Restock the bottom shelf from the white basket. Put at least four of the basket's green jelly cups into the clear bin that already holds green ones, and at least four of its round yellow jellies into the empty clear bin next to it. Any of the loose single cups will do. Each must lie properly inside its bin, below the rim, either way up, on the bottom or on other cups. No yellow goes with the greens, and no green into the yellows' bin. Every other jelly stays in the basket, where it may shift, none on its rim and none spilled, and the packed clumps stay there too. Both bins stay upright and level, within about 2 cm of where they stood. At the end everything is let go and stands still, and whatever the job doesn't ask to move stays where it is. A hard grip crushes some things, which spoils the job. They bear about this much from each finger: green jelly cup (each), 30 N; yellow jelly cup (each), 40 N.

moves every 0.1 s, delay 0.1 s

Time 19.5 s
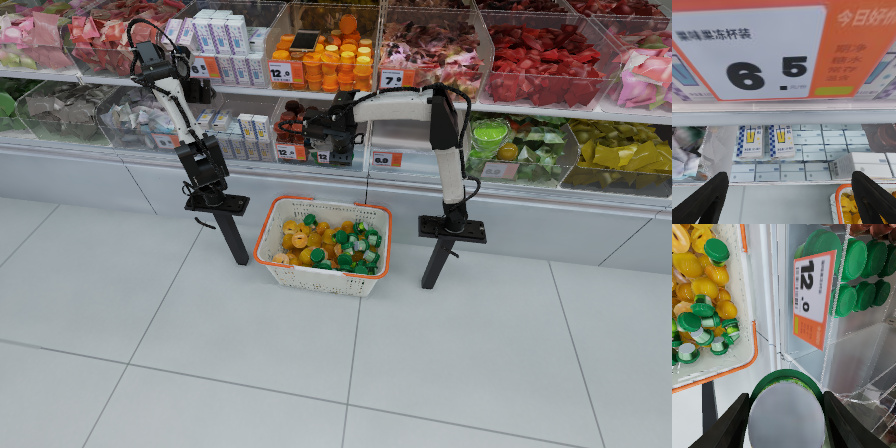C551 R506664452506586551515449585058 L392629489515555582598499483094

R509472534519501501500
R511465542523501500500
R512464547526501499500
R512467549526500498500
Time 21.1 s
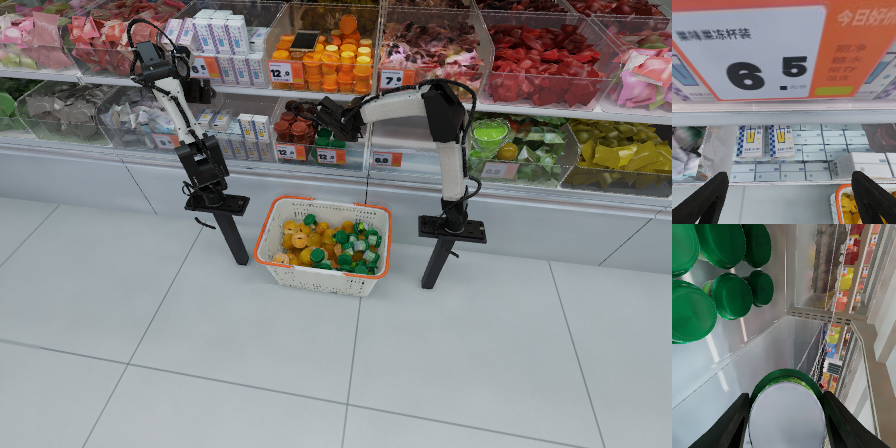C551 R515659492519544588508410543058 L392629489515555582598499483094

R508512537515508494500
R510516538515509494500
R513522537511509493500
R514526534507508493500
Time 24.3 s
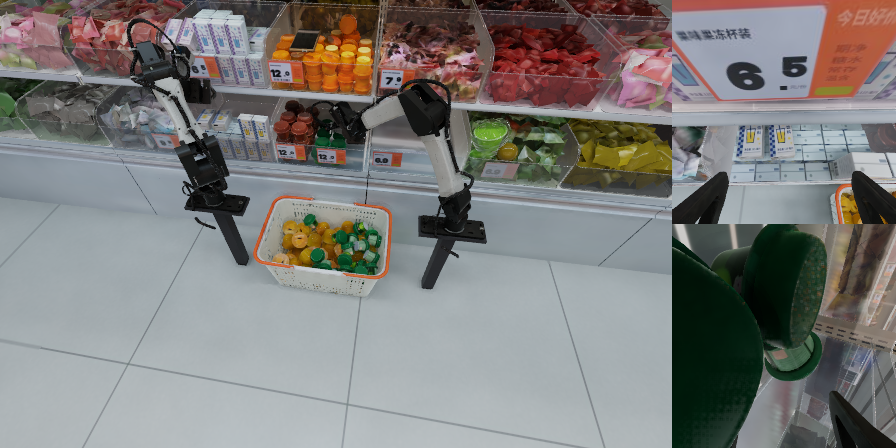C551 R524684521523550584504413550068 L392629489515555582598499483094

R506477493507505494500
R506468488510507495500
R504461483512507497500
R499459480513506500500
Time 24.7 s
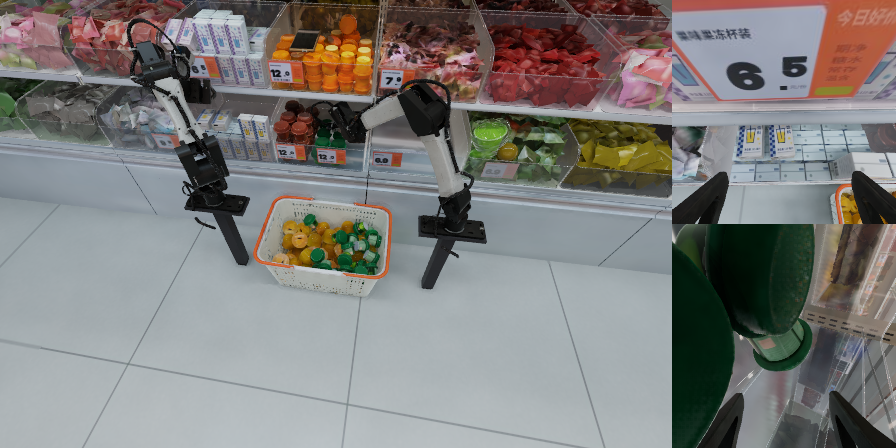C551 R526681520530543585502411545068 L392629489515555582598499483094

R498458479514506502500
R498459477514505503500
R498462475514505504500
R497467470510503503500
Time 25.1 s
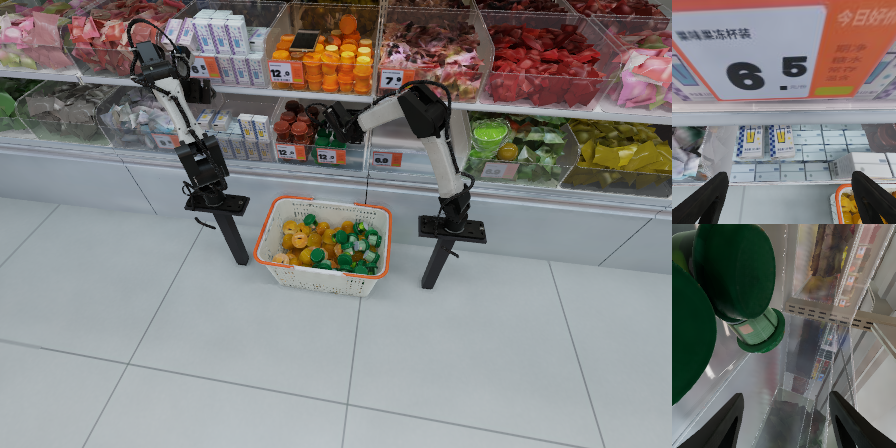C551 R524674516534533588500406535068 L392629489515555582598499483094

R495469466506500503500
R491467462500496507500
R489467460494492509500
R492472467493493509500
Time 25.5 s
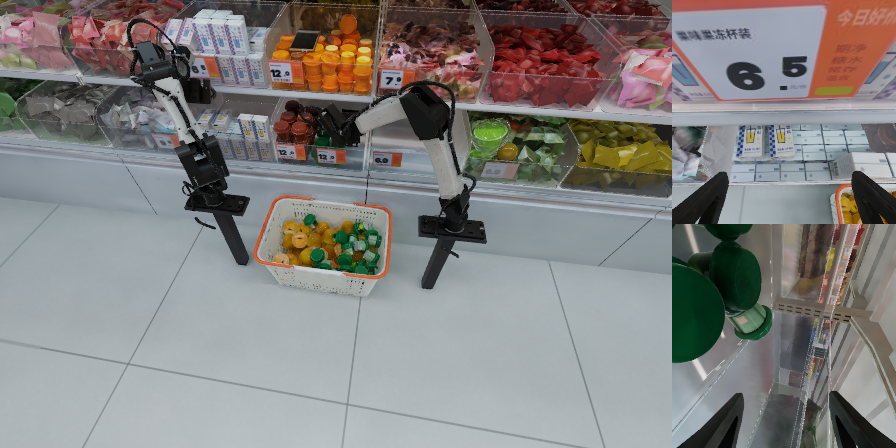C551 R519668507532530590501405531068 L392629489515555582598499483094

R494476466490493509500
R496479463487493509500
R497480455485493509500
R497479450484493510500
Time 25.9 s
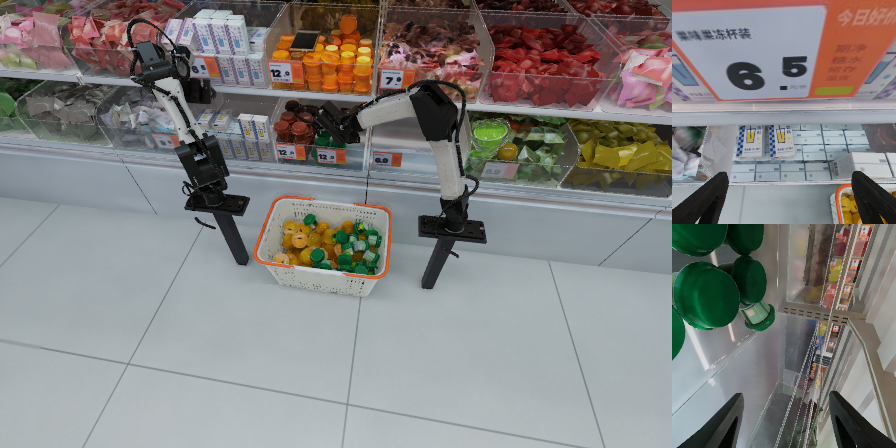C551 R517663499525538589503408538068 L392629489515555582598499483094

R499477447484494510500
R501478446483495509500
R504482456485496507500
R505484455485497508500
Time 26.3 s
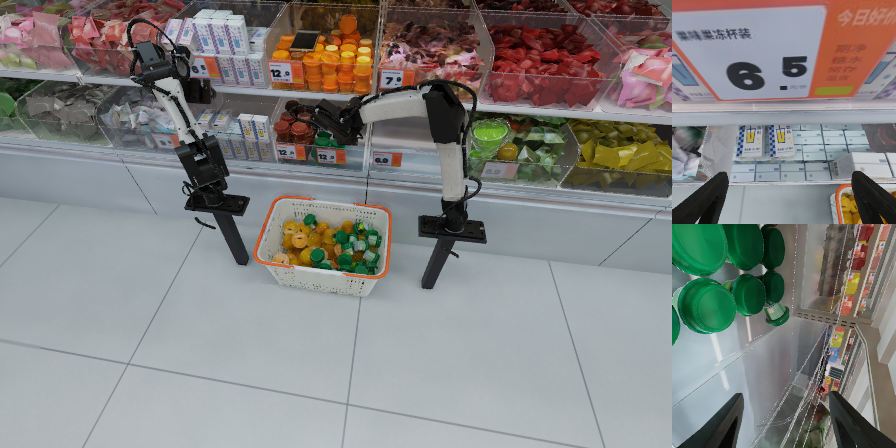C551 R513658485515550585506413550068 L392629489515555582598499483094

R505486453485497508500
R502494449484497509500
R499501447483497509500
R501514453483499506500
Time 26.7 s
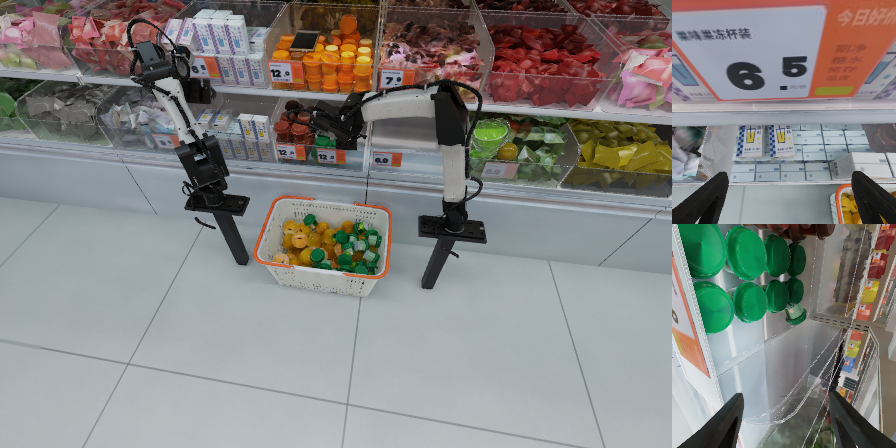C551 R511658474509560580508420559068 L392629489515555582598499483094

R503524459483501503500
R504531463484501501500
R506530470486501499500
R504539470486501498500
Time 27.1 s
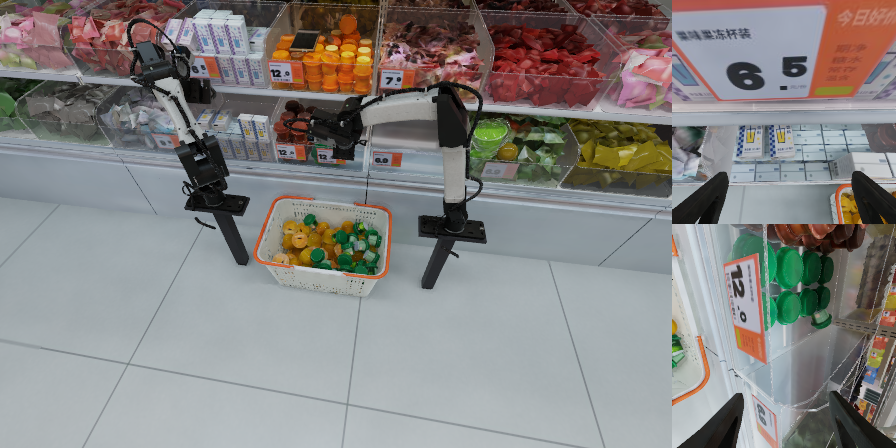C551 R508662464504569573512428568068 L392629489515555582598499483094

R501545470486501498500
R497550468485501499500
R497542471487501501500
R497541473486501502500
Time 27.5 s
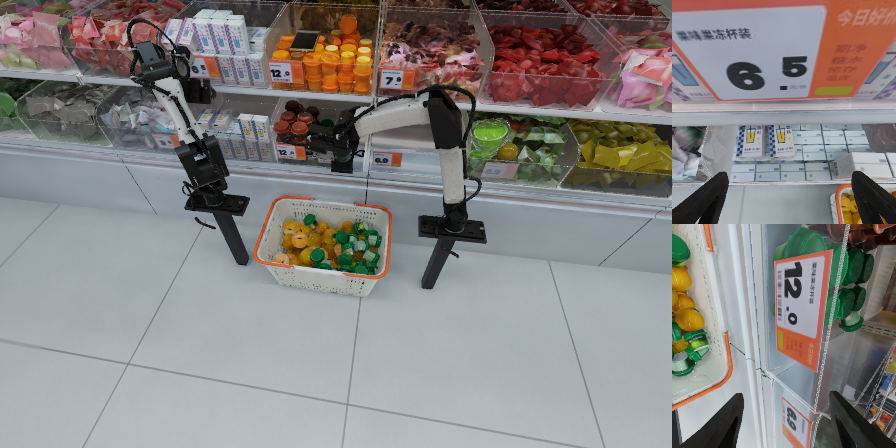C551 R506673458505575566510434575068 L392629489515555582598499483094

R498542473486501502500
R498548472485501501500
R500541474487501500500
R501542474486501500500
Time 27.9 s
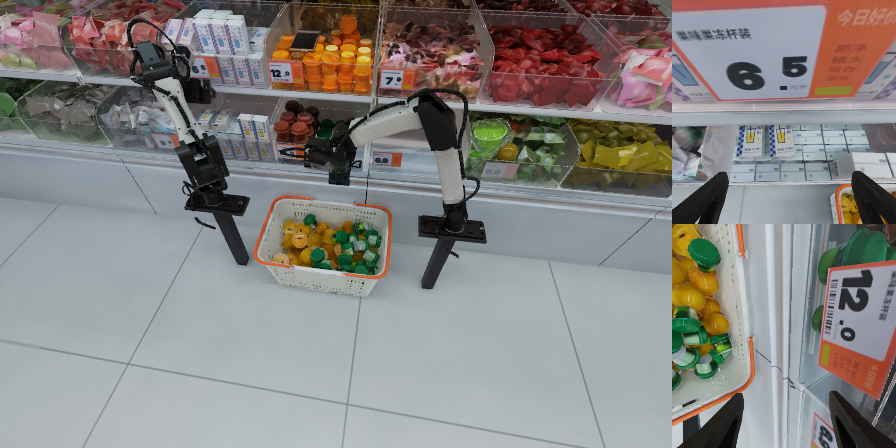C551 R504682454503580560512440579068 L392629489515555582598499483094

R501543475486501501500
R502549474484502501500
R503540477487501500500
R503540477486502500500
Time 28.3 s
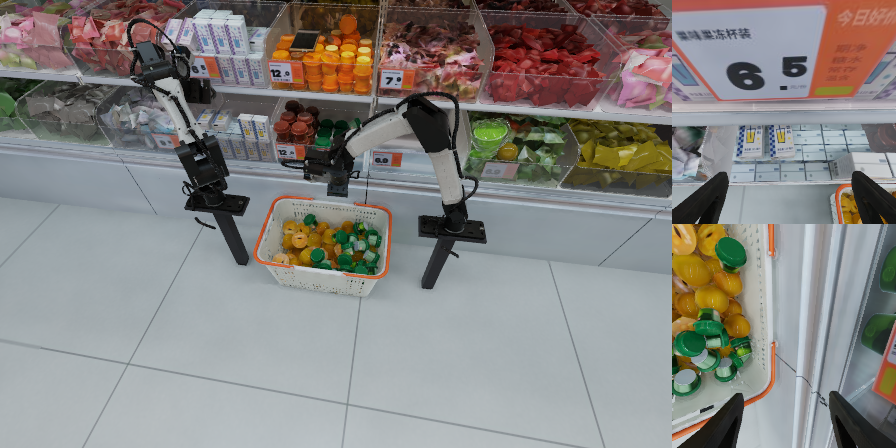C551 R503696449502586551512449585068 L392629489515555582598499483094

R503541477486502500500
R504548476485502500500
R507539479487502498500
R508539479486502499500
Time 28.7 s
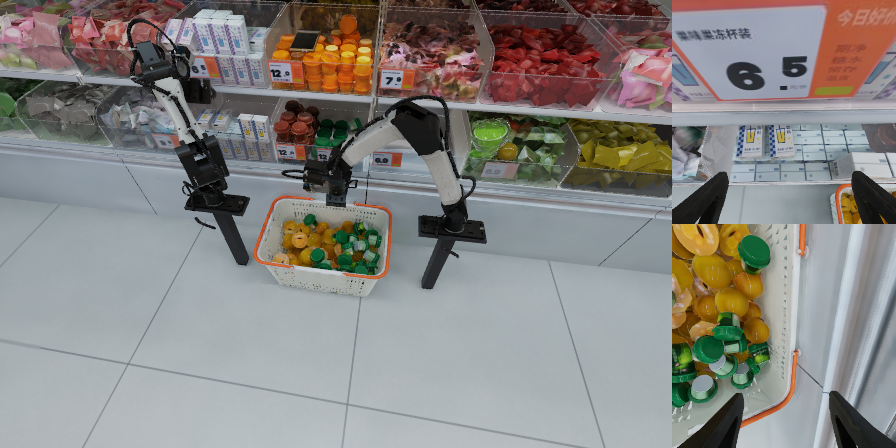C551 R501707446502590544513457589068 L392629489515555582598499483094

R506540480486503500500
R507547480484503499500
R510553478484503498500
R511550478484503498500
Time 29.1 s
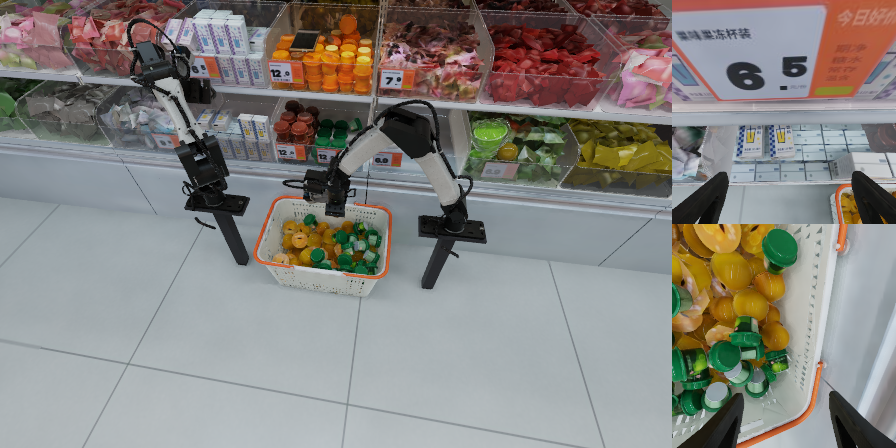C551 R500719442501593536513465593068 L392629489515555582598499483094

R511542480485503499500
R510531483487503499500
R511525485489503498500
R514522486490503497500
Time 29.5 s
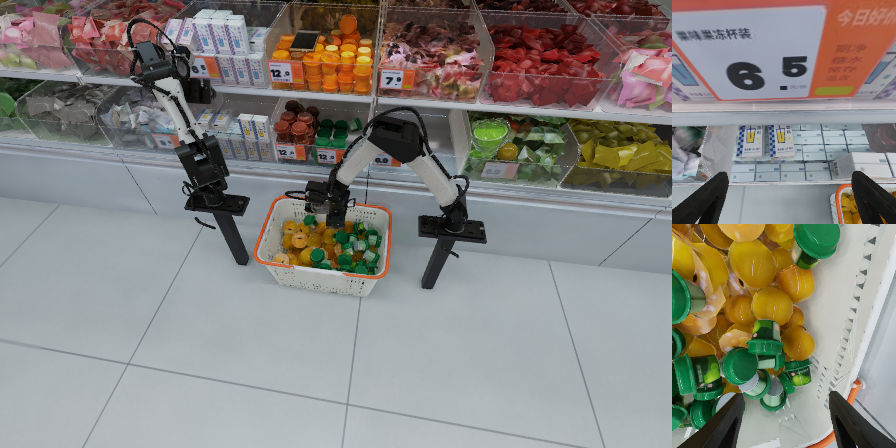C551 R500730439501596528513472595068 L392629489515555582598499483094

R516521487491503496500
R518519487491503495500
R518517488491503495500
R519516489492503495500
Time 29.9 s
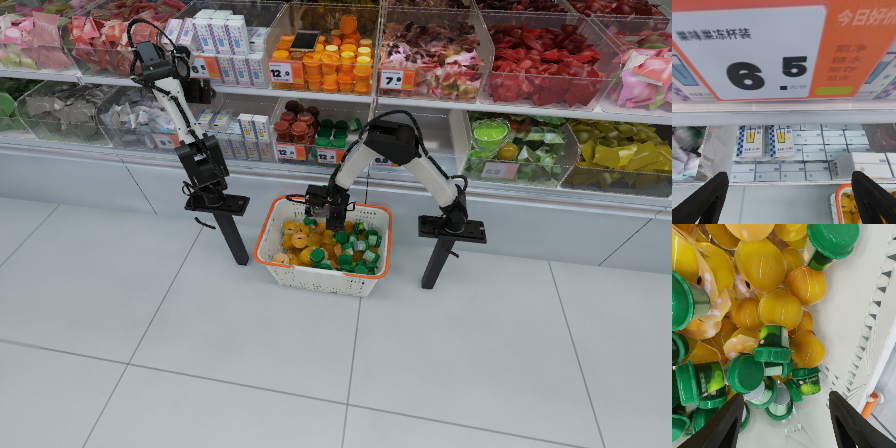C551 R500735438501597525513475596068 L392629489515555582598499483094

R518513489492503495500
R515508490494502496500
R512503491495502496500
R512503491495502496500
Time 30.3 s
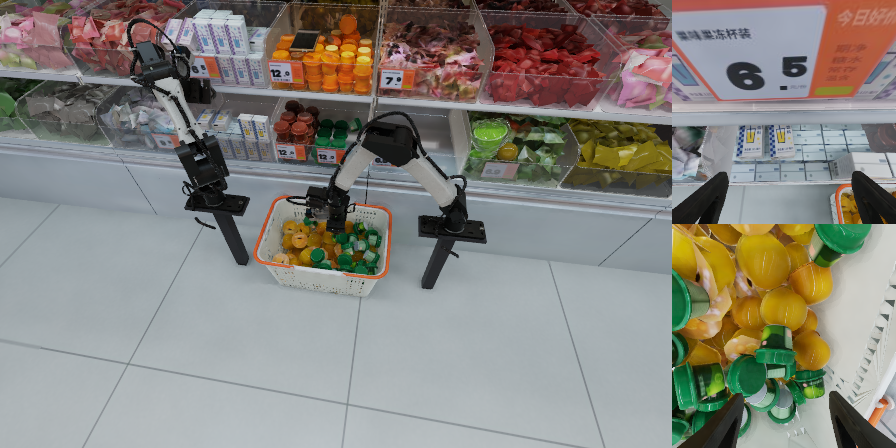C551 R500737438501597524513476596068 L392629489515555582598499483094

R512503491495502496500
R512503491495502496500
R512503491495502496500
R512503491495502496500
R512502491495502496500
R512502492496502496500
R511502494497501496500
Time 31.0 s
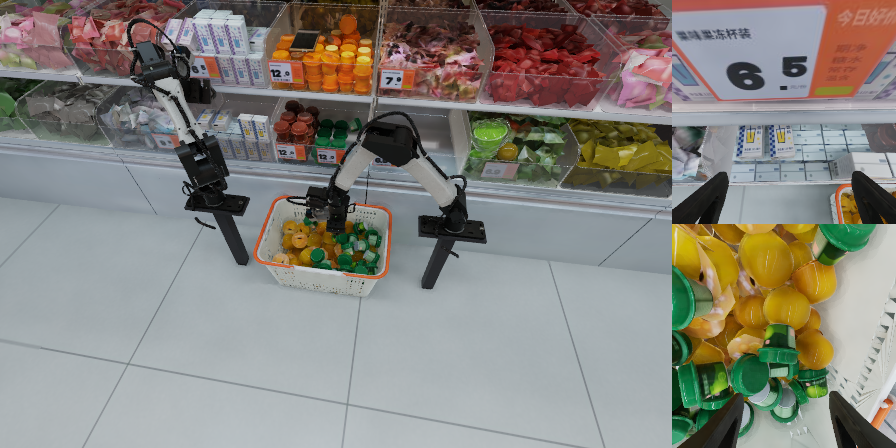C551 R501737437502598522514478597068 L392629489515555582598499483094

R509502495498501497500
R509501496498500497500
R508501496498500497500
R508501496498500497500
R508501496498500497500
R508501496498500497500
R508501497498500497500
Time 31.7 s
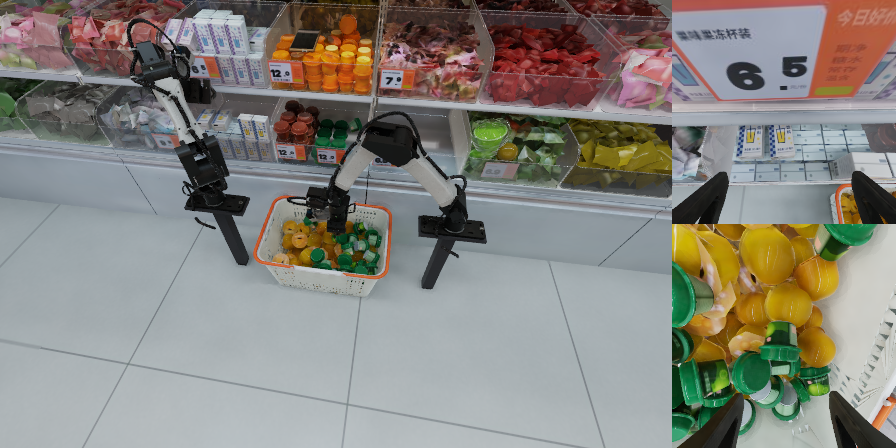C551 R501737437502598521515478597068 L392629489515555582598499483094

R507501497
R506501498
R505501499
R504501499
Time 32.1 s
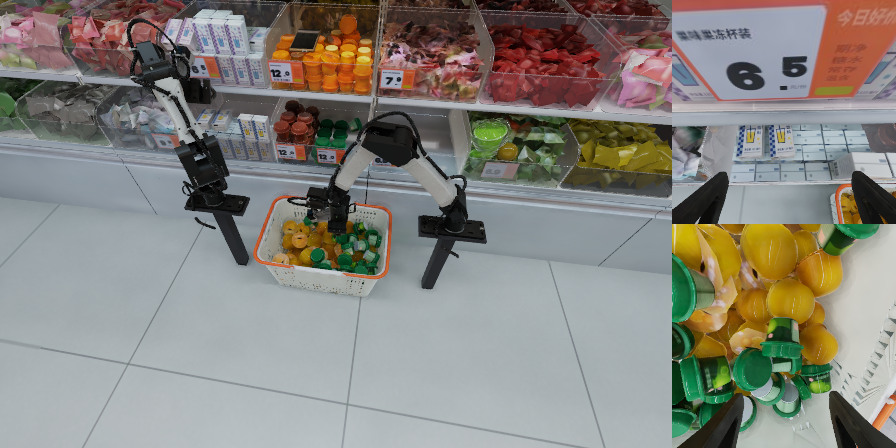C551 R502737436504598520514479597068 L392629489515555582598499483094

R504501499
R504501499
R504501499
R504501499
R504501499
R503501499
R502500500
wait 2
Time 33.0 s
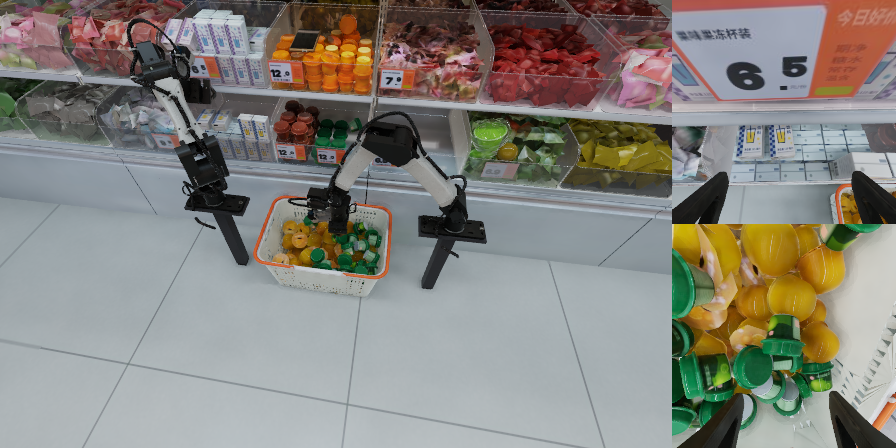C551 R503737436505598520514480597068 L392629489515555582598499483094

R499501500497502503500
R497502499494503506500
R497506502492505509500
R492507506491507512500
R488515508493506512500
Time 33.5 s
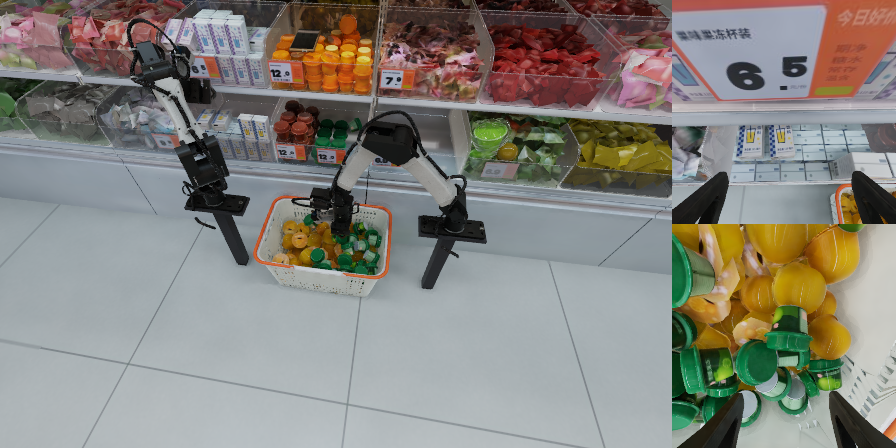C551 R506740435505599513517486598068 L392629489515555582598499483094

R486522508496504511500
R482531508498501510500
R482533507500500508500
R479529509501499508500
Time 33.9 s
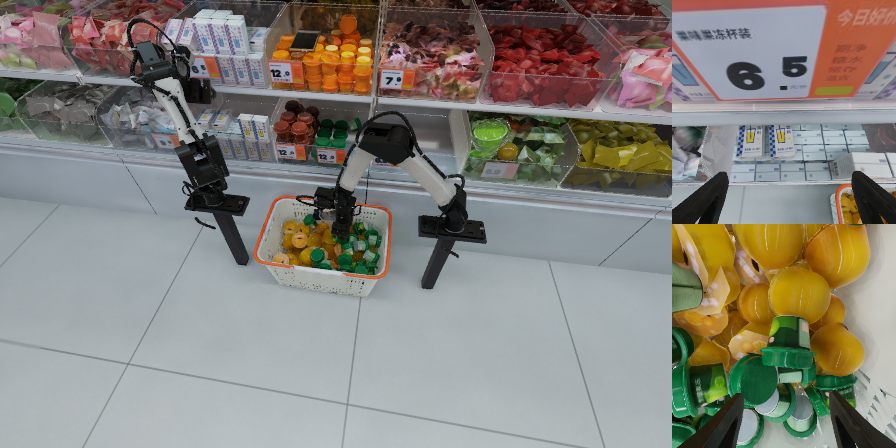C551 R506747437501600508523492597068 L392629489515555582598499483094

R475515511502499509500
R472509511502499509500
R477508509502499507500
R481510508502498506500
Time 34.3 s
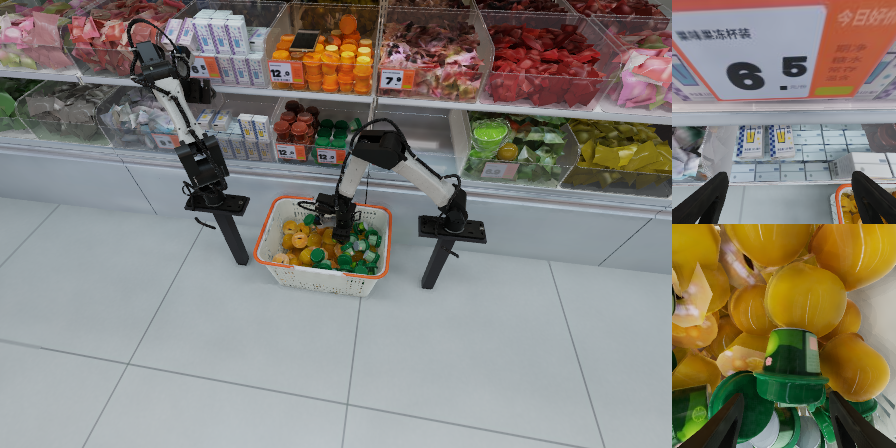C551 R506755437500600508523492597068 L392629489515555582598499483094

R484509507501498505500
R485507507501499505500
R487508507501498504500
R488507506501498504500
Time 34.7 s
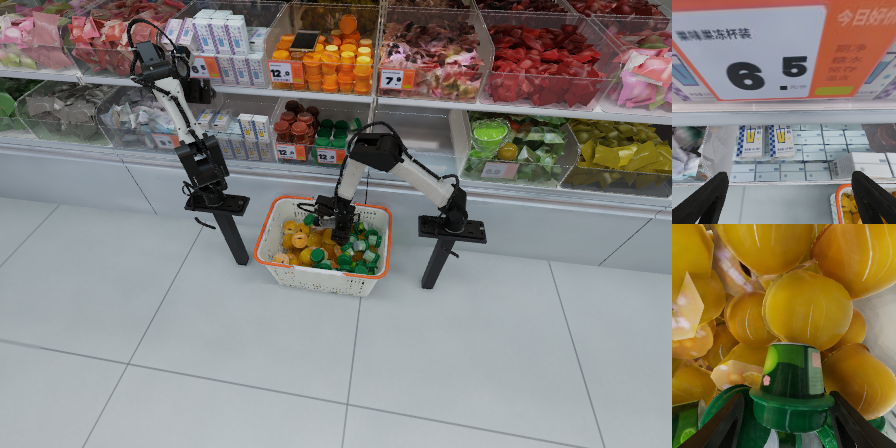C551 R505758438499600508524492597068 L392629489515555582598499483094

R490505504501498503500
R493503503502498502500
R493502503
R493502503
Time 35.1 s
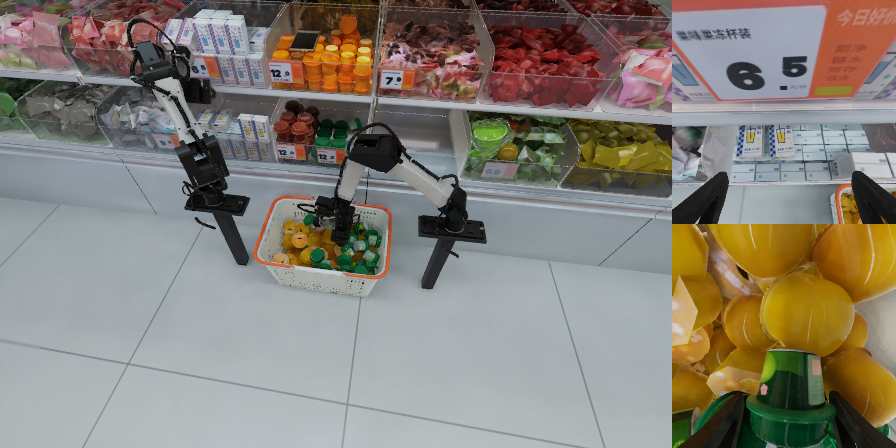C551 R505759438498600508524492597068 L392629489515555582598499483094

R493502502
R493502502
R493502502
R493502502
R493502502
R493501503
R494500503
R495499503
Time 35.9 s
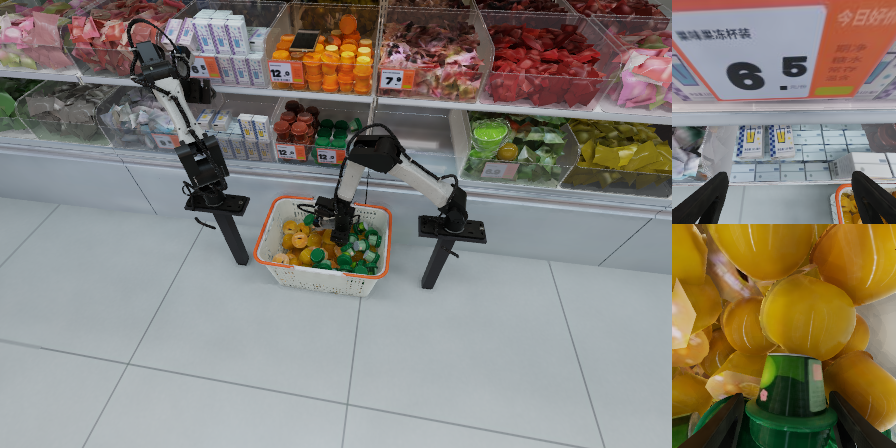C551 R504760439498600509524492597068 L392629489515555582598499483094

R495499502
R495499502
R495499502
R495498502
R495498502
R495498502
R495498503
R495498503
R496498503
R496498502
R495498502
R495498502
R496498502
R496498502
R496498502
R496498502501500501495
R496498502501500501495
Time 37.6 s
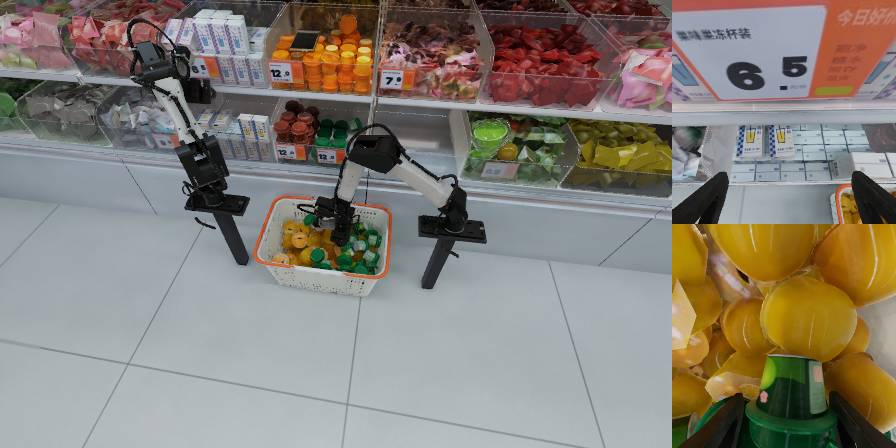C551 R504760439498600509523492597067 L392629489515555582598499483094

R496498502501500501494
R496498502501500501494
R496498502500500501494
R496499501500500501494
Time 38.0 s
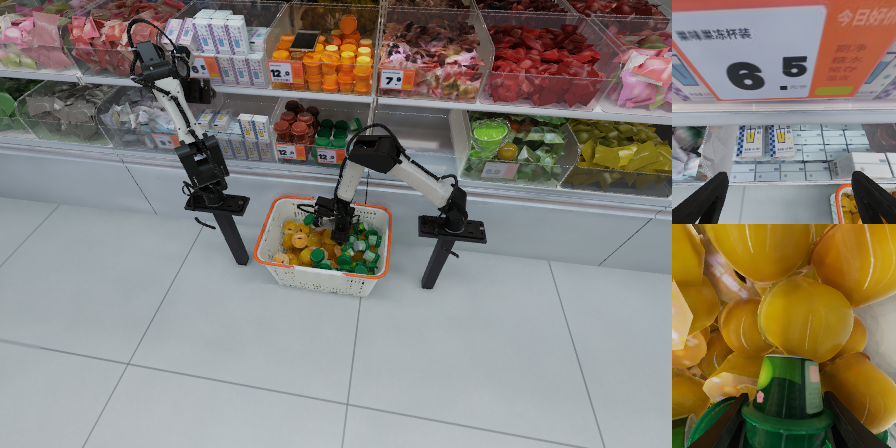C551 R504760439498600510523491597059 L392629489515555582598499483094

R496499501500500501495
R496499500500499501495
R498486499501500500507
R501472498501500499500
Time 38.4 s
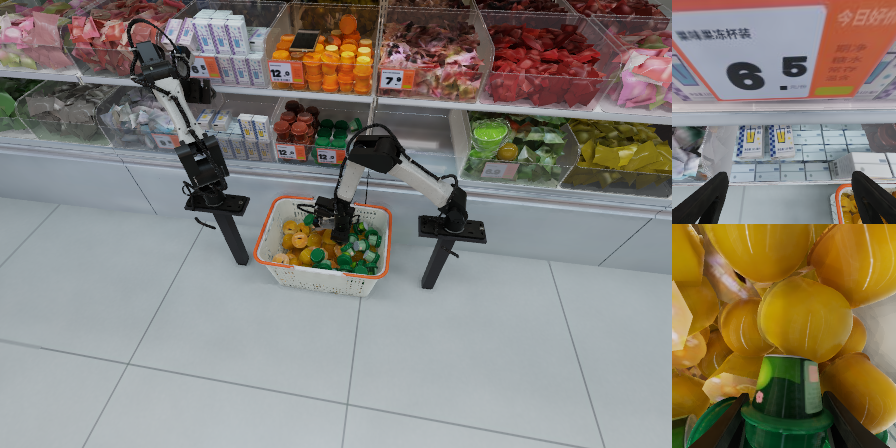C551 R504760439498600510523491597058 L392629489515555582598499483094

R503462500503500498500
R505453501505500497500
R505444502507500497500
R508441502508500497500
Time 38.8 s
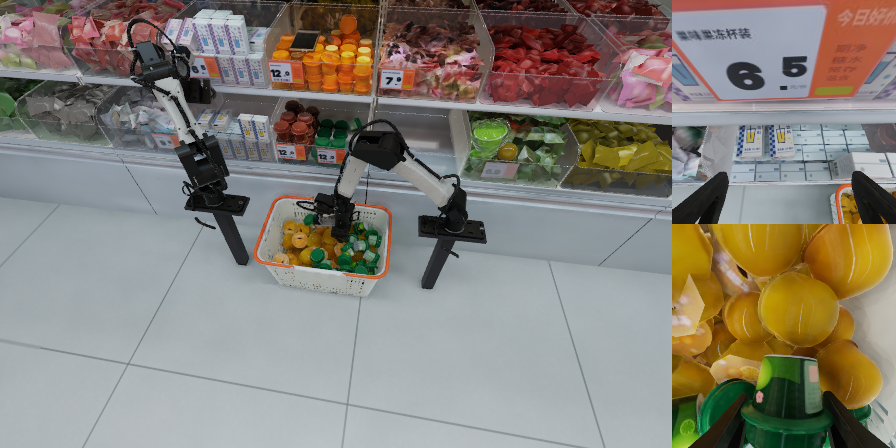C551 R505753439500599511523490597058 L392629489515555582598499483094

R512433503509500496500
R516427505510500495500
R514421508511500496500
R512417509512501497500
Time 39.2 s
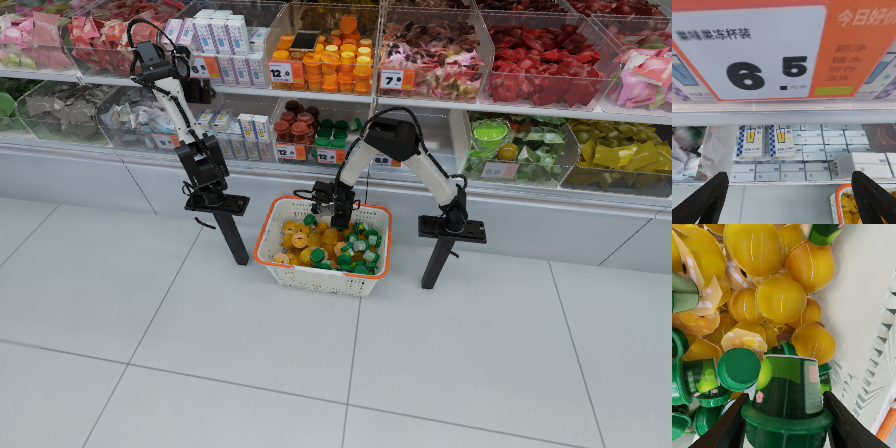C551 R505735440500599517521483596058 L392629489515555582598499483094

R513417510513500497500
R514416510514500497500
R513415512515499498500
R512413513515499498500
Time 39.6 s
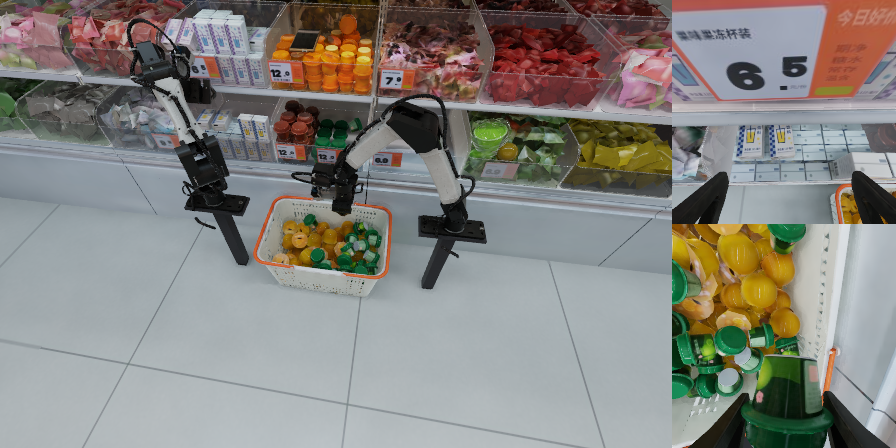C551 R507717442502597525520475595058 L392629489515555582598499483094

R513412514516499498500
R515413514516498497500
R517414513516498497500
R518414513516499497500
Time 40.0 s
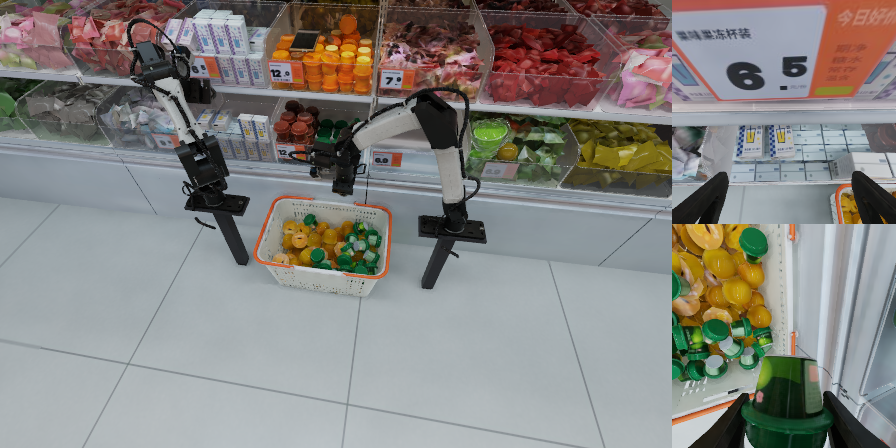C551 R507691446501593538519463591058 L392629489515555582598499483094

R515418513516499497500
R514422513515499498500
R511438511513499496500
R508451510511500494500
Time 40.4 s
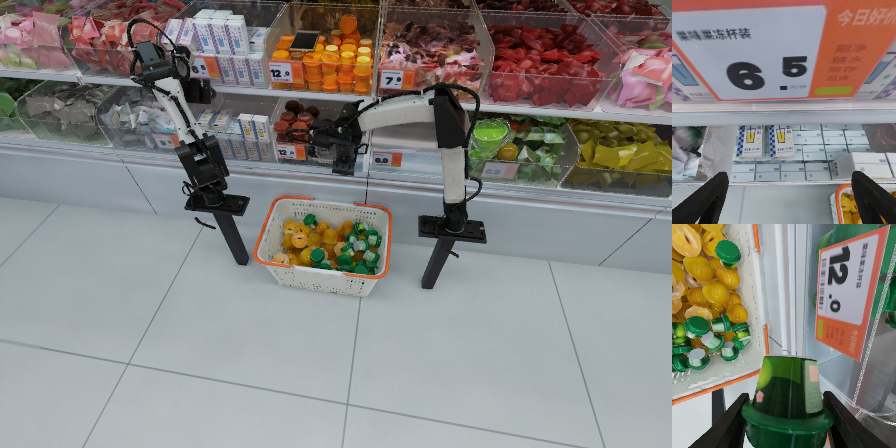C551 R508672450502588547518453586058 L392629489515555582598499483094

R505465508509500495500
R503478506507500496500
R503489504506500496500
R502494502504501498500
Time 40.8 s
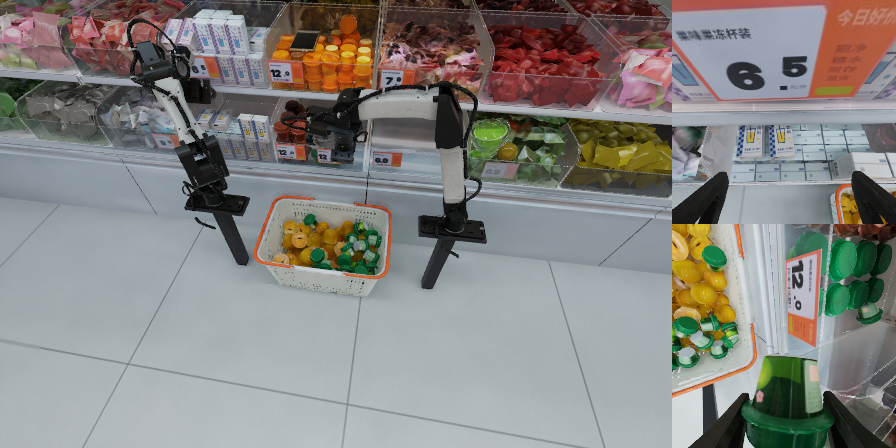C551 R507663452503586552518449584058 L392629489515555582598499483094

R499494501502501501500
R499493501502501502500
R499492501502501503500
R499492501502501503500
R499492501502501503500
R499492501502501503500
R499492501502501503500
R499492501502501502500
R499493501502501502500
R499493501502501502500
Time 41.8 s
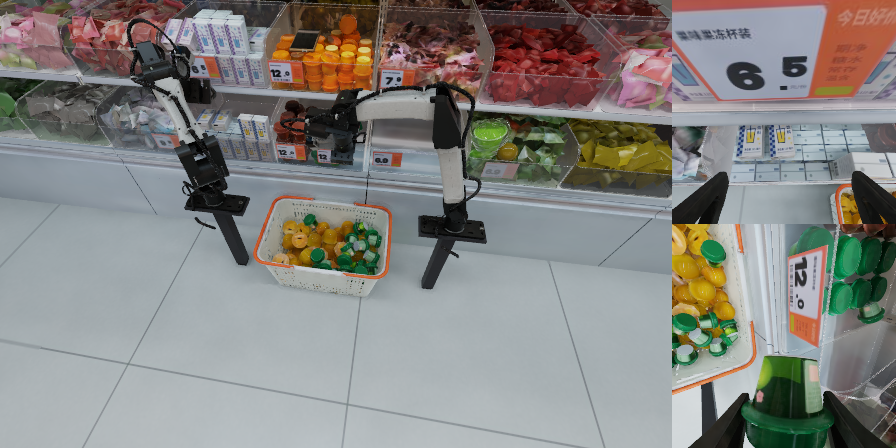C551 R507663452505586551516449584058 L392629489515555582598499483094

R500495500
R500495500
R500495500
R500495500
R500495500
R500495500
R501495501
R501495501
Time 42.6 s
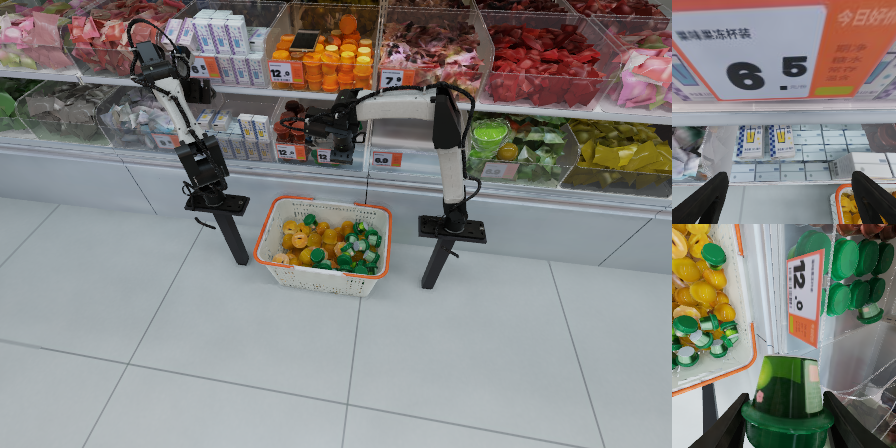C551 R506663452504586552517449584058 L392629489515555582598499483094

R502496502
R502496502
R502496501
R502496501
R502496501
R502496502
R502497502
R502497501
R502497501
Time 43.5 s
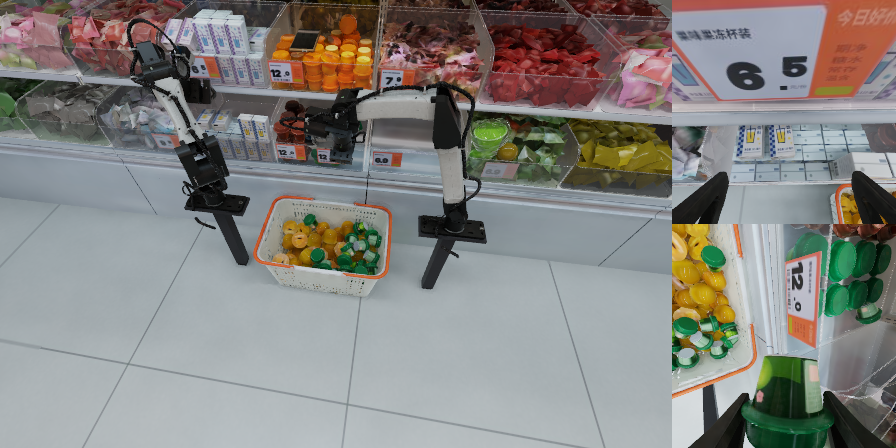C551 R506663452504585552518448584058 L392629489515555582598499483094

R502497501
R504493511507500499500
R505488522513501497500
R507485531518501495500
R507484538521501494500
R506482544522500494500
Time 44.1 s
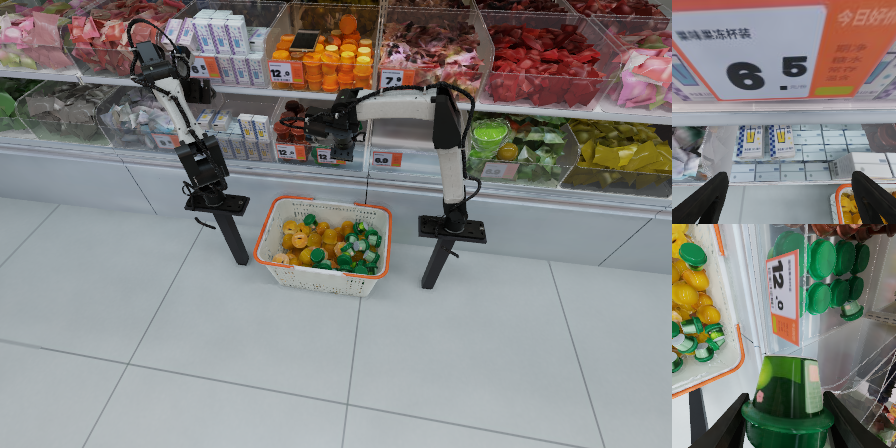C551 R507661455506581559518441579058 L392629489515555582598499483094

R506481551524500495500
R506485546520500496500
R509485545519500497500
R510481544518499499500
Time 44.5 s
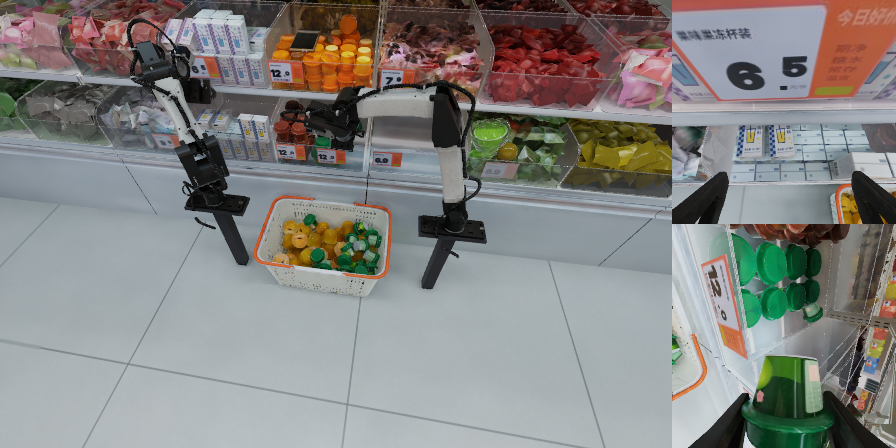C551 R508656468509566574515425565058 L392629489515555582598499483094

R510481537516499501500
R510484538515499501500
R508490539515499500500
R507502543514500497500
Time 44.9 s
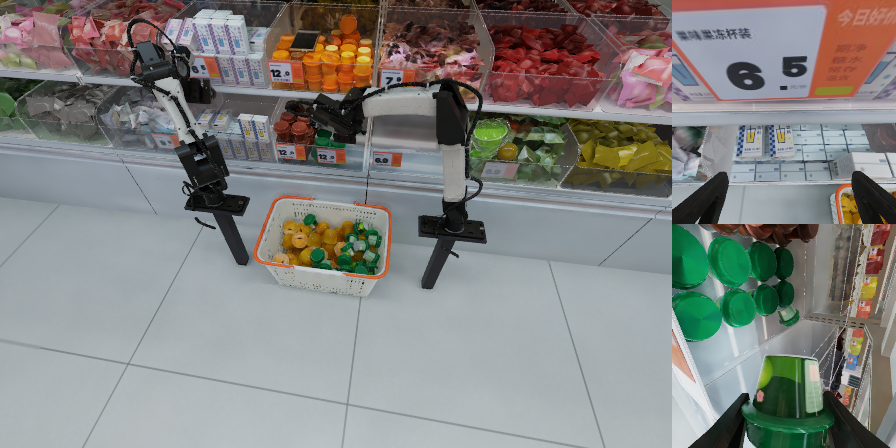C551 R511654478509557582514418555058 L392629489515555582598499483094

R507509545513500496500
R506515545512501494500
R506521544511502493500
R503519535509502494500
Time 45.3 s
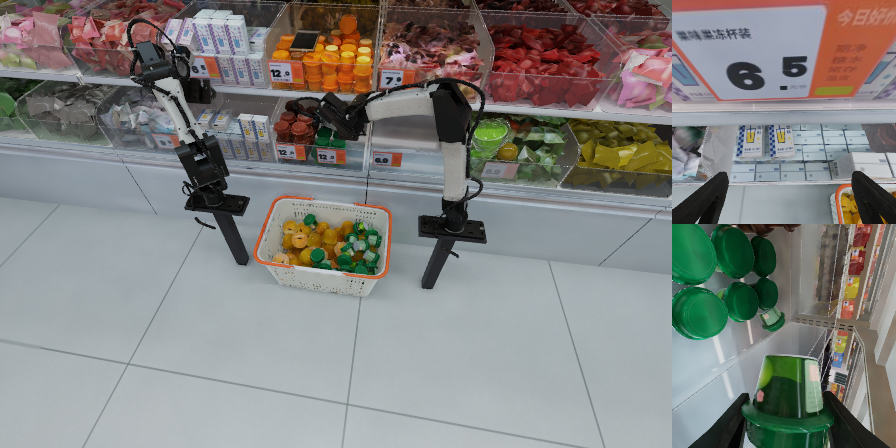C551 R513656488511549586510413548058 L392629489515555582598499483094

R507522533508503493500
R511521533508505493500
R518527534507508492500
R523535533505510490500
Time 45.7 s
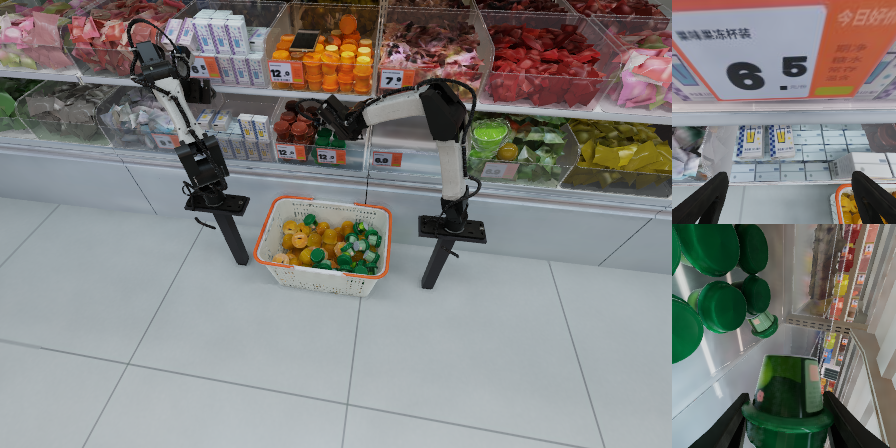C551 R514661497515543589506410542058 L392629489515555582598499483094

R520531523503508491500
R518532517496506493500
R515531514492504496500
R513526512491504498500
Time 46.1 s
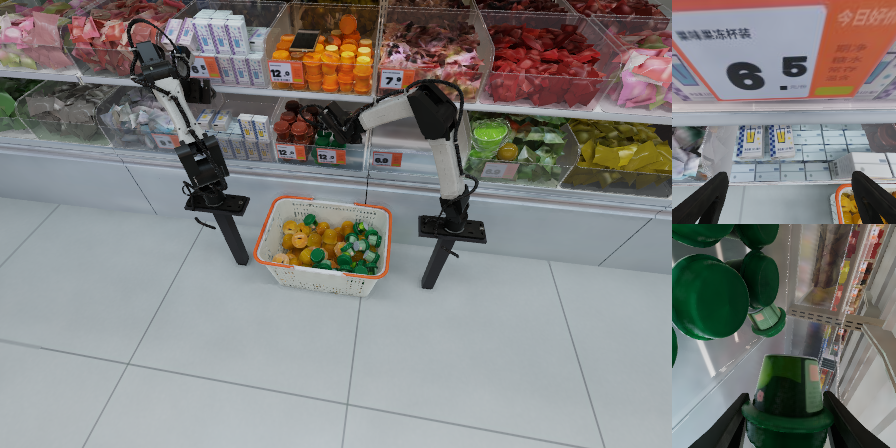C551 R520670505526540588502409541058 L392629489515555582598499483094

R511527513490503500500
R508526511489502501500
R505524509490501502500
R505524509490501502500
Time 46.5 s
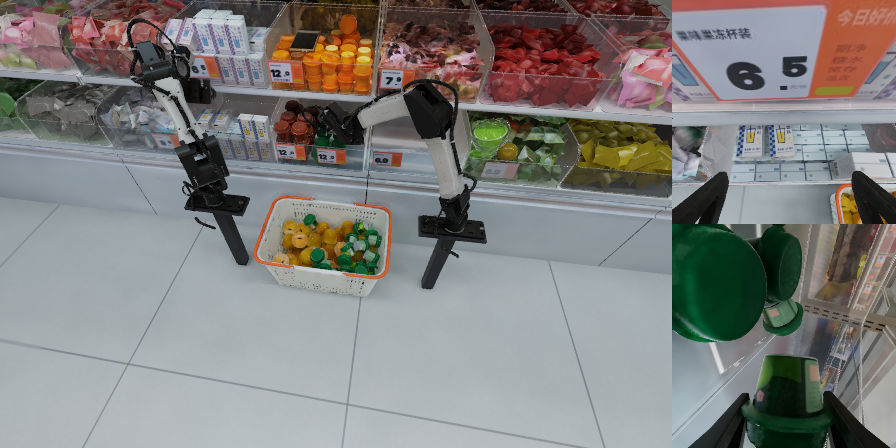C551 R522675508529546584501412548058 L392629489515555582598499483094

R505522509491501502500
R505520509492501502500
R505518508493501502500
R505517509494501501500
